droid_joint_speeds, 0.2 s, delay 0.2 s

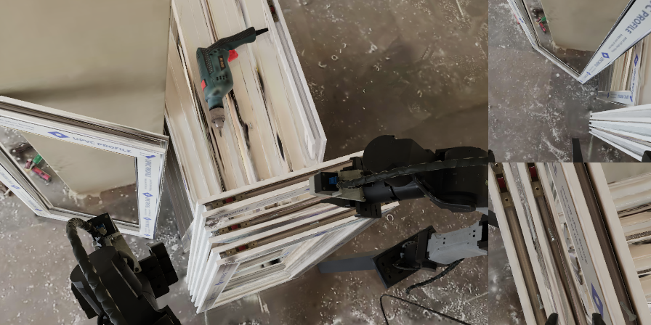R joints 48 96 118 -83 -6 -17, 235 -23 920, 24 42 -87, 91 -41 6, 23. L joints 12 76 98 -83 6 10, 276 350 921, 50 -1 -86, 0 -100 1, 93. Camera 225 317 1612, 17 -30 -94, -43 -88 21

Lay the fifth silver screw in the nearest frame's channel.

[-0.13, 0.18, 0.07, 0.17, 0.12, 0.32, 0.75, 0.00, 0.00, 0.00, 0.00, 0.00, 0.00, 0.00]
